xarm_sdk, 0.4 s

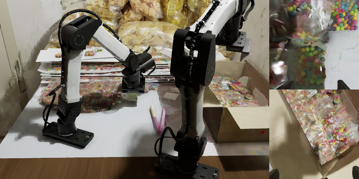R 275 -277 319, 48 -2 -88, -2 -100 2, 94. L 347 104 48, 48 19 -86, 35 -94 -1, 54. Camera -629 -319 642, 81 35 -48, 40 -92 0
right.set_servo_cartesian([274.7, -277.4, 318.6, 179.0, -28.9, -0.6])
right.set_gripper_position(850)
left.set_servo_cartesian([346.6, 104.0, 47.7, -179.3, -30.8, 20.3])
left.set_gripper_position(487)

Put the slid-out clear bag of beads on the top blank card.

right.set_servo_cartesian([274.7, -277.3, 318.7, 179.0, -28.9, -0.6])
left.set_servo_cartesian([342.7, 108.2, 53.8, -179.1, -31.0, 20.5])
left.set_gripper_position(495)
